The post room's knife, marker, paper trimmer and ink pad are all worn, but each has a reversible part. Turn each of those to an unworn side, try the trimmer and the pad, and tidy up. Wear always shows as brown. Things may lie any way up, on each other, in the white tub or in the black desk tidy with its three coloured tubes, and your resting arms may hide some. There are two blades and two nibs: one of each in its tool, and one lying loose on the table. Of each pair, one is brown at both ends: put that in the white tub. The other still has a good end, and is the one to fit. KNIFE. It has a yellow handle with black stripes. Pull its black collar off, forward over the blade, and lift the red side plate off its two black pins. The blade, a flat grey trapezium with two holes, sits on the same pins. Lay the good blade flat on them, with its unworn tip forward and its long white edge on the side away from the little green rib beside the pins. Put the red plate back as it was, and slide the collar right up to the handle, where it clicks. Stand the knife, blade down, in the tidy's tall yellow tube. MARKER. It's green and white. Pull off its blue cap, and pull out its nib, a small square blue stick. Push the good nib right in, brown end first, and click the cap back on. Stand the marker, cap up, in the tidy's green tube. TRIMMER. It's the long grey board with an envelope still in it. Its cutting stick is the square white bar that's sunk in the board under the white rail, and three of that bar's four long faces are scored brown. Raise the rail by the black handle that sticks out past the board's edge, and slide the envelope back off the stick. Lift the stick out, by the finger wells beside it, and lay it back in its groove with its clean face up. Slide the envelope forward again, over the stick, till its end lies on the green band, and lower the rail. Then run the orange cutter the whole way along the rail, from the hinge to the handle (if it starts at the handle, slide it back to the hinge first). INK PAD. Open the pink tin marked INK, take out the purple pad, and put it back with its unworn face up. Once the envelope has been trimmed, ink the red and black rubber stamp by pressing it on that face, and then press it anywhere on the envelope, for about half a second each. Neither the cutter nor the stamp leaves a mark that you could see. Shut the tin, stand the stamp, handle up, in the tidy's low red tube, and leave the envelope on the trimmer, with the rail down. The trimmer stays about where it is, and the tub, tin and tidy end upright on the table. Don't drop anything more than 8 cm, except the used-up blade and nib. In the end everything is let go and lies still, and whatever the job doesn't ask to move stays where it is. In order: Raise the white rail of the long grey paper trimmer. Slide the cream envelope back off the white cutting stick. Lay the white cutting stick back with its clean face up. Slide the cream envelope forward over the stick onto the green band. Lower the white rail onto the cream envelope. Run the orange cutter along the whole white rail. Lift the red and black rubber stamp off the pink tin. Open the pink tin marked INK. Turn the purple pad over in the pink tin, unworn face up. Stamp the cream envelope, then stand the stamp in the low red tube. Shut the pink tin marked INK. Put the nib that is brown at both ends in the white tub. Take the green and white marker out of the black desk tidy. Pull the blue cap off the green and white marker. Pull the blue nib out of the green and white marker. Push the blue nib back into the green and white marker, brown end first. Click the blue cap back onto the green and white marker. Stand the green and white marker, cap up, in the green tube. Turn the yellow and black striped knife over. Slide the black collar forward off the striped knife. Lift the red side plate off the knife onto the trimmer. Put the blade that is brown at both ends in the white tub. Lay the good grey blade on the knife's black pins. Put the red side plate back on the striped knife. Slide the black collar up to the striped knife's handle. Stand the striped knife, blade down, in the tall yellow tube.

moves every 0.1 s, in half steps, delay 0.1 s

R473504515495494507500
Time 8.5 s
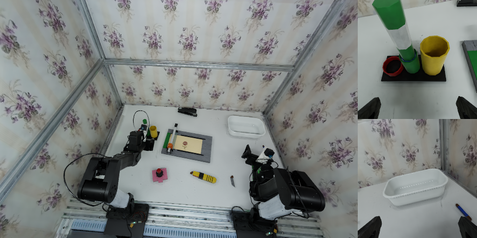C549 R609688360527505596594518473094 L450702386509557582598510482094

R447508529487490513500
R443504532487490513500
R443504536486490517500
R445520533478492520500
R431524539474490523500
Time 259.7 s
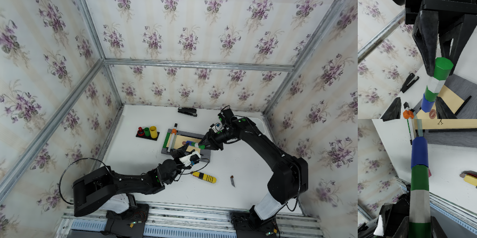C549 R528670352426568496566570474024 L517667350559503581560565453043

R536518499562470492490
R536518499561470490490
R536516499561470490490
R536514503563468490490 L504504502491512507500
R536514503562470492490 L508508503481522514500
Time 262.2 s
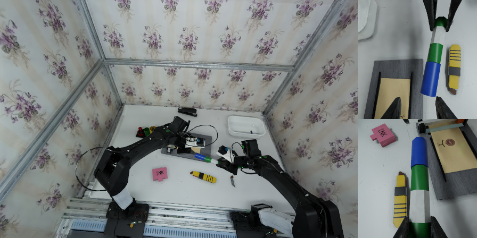C549 R552691340431567528540503592024 L524681354569573502481520404043

R500492502508498503490 L496504482473530513500
R500492502506498503490 L492506475467534515500
R500494500506498503490 L496496480473528511500
L490496477478520504500
L483492469484512502500
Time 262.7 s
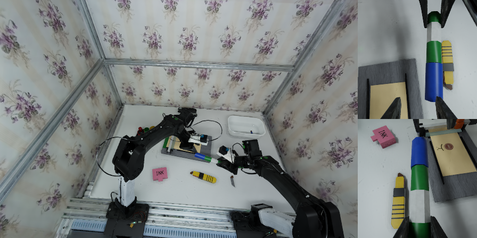C549 R552690340430565529538500592024 L526684356560578483466506406043

L490484477490508497500
L495482484491506495500
L497482488493506493500
L499482492495504494500
L502486496
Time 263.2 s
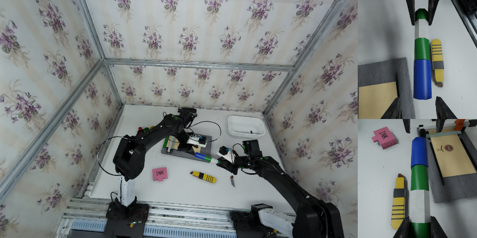C549 R552690340429564530538499592024 L524684353559578477463500407043

L502490498
L500496500
hold
hold
hold
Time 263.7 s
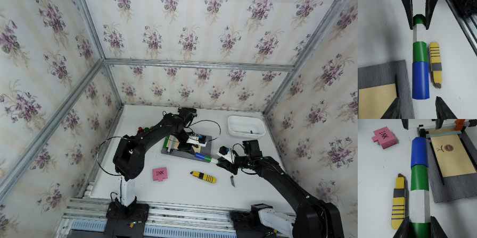C549 R552690340429564529538499592024 L524682352559576475462500408044

L508512497
L515522493
L517528490
L517534486
L517532486500498502500
L515530491
L513528493
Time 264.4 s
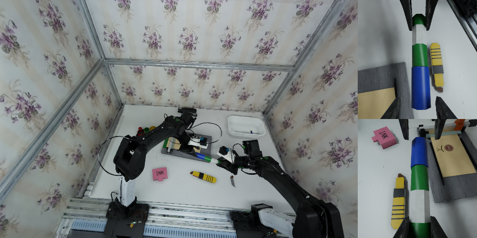C549 R552690340429564529538499592024 L526685351560576475461501408044

L511526493
L511528493
L511528493
L508524495
L504522498503496506500
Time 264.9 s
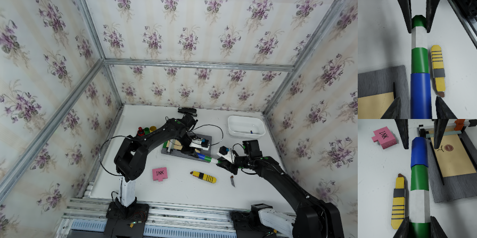C549 R552690340429564529538499592024 L528687350561575476461502408044

L502522498501496506500
L500522496501496506500
L498522496501498506500
L498522496501498506500
L498516498501498506495
